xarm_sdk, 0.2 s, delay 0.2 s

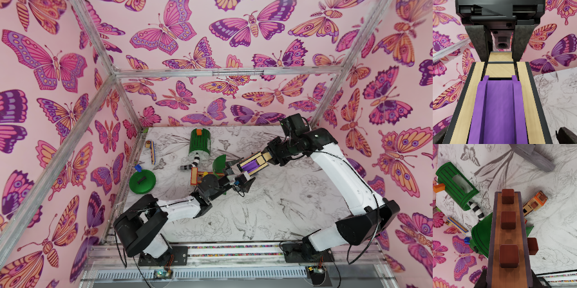R 318 -133 268, 32 44 -84, -70 -49 -52, 31. L 272 -54 243, 52 -85 9, -70 -49 -52, 93. Camera -105 73 888, 62 0 -78, -2 -100 -1
right.set_servo_cartesian([318.5, -133.1, 268.3, -148.1, 8.3, -49.7])
right.set_gripper_position(280)
left.set_servo_cartesian([271.6, -53.9, 243.4, -79.9, -57.9, -157.2])
left.set_gripper_position(837)

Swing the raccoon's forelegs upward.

right.set_servo_cartesian([318.6, -133.1, 268.5, -148.1, 8.3, -49.7])
right.set_gripper_position(0)
left.set_servo_cartesian([273.5, -56.8, 254.7, -77.0, -56.9, -159.6])
left.set_gripper_position(838)
